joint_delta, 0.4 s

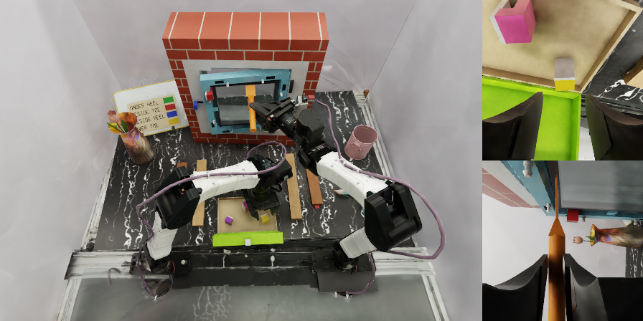R joints 27 85 57 31 -11 90, 390 -25 342, 78 62 6, 6 2 -100, 18. L joints -62 116 92 -66 0 -82, 151 -49 70, 1 0 -100, 34 -94 1, 47. Camera -179 -1 964, 52 3 -85, -1 -100 -4

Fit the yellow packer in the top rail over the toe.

R501498542422506496482 L497512459553500482500
